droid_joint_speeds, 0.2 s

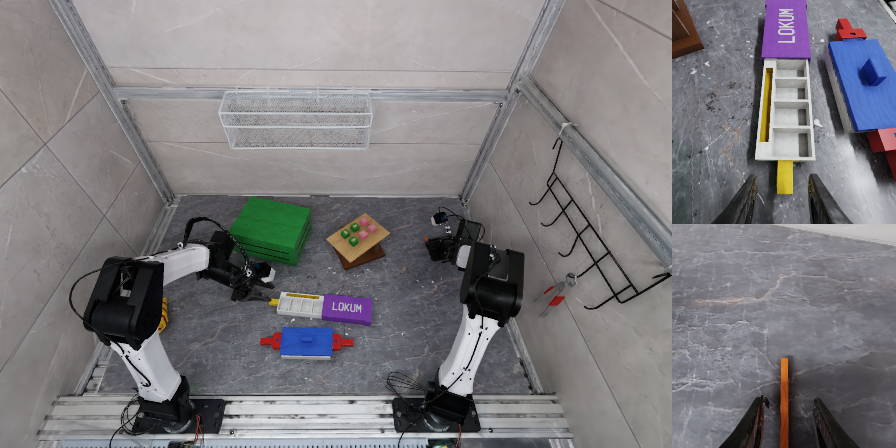R joints -18 119 66 7 -23 -24, 503 -401 27, 73 18 -66, 25 -97 2, 33. L joints -9 105 61 -44 50 87, 296 127 67, -9 -77 -64, -99 12 0, 36. Camera -138 -54 877, 65 -1 -76, -1 -100 1

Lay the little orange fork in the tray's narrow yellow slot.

[0.01, 0.03, 0.02, -0.04, 0.00, 0.00, 0.65, 0.00, 0.00, 0.00, 0.00, 0.00, 0.00, 0.61]
